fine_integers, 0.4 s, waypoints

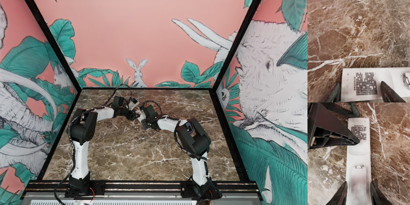R 394 -2 42, 47 35 -81, 59 -81 0, 38. L 476 72 27, 36 -67 -65, -80 -58 16, 64. Camera -119 -57 880, 63 0 -77, 1 -100 0
39381,-173,4249,-26814,-8718,-8627,3753,47621,7231,2734,22396,-10422,9143,6423

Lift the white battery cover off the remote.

39191,-217,3601,-26875,-8753,-8496,3699,47627,7229,2741,22400,-10423,9142,6346
